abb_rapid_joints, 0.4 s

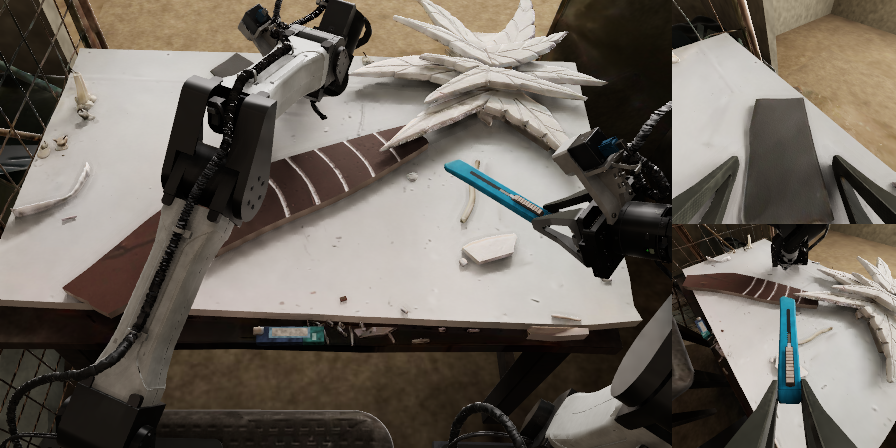R joints -36 81 48 -52 -53 -82, 268 -247 127, 51 62 -59, 76 -64 -1, 23. L joints -21 158 137 -43 -51 -58, 599 130 13, 53 62 -57, 76 -65 0, 93. Camera -117 4 692, 54 0 -84, 2 -100 2
T_ROB_R: MoveAbsJ [-35.7,80.8,48.2,-52.2,-53.3,-82.5], vmax, fine, tool0;
T_ROB_R: g_MoveTo 23.1;
T_ROB_L: MoveAbsJ [-21.4,158.3,136.8,-43.3,-50.5,-58.3], vmax, fine, tool0;
T_ROB_L: g_MoveTo 93.4;

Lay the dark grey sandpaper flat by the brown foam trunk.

T_ROB_R: g_MoveTo 0.0;
T_ROB_L: MoveAbsJ [-21.4,158.2,135.6,-42.3,-50.9,-58.0], vmax, fine, tool0;
T_ROB_L: g_MoveTo 61.4;
